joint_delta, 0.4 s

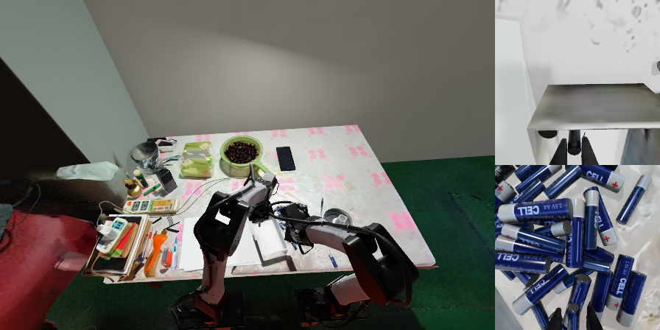R joints 25 84 32 -23 15 41, 246 -130 35, 33 -12 -93, -30 -95 1, 18. L joints -30 114 77 -53 1 -42, 311 17 57, 1 -1 -100, 21 -98 2, 10. Camera -110 64 904, 65 -1 -76, -5 -100 -3

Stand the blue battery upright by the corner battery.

R500503499501500500501 L502506499500503497492
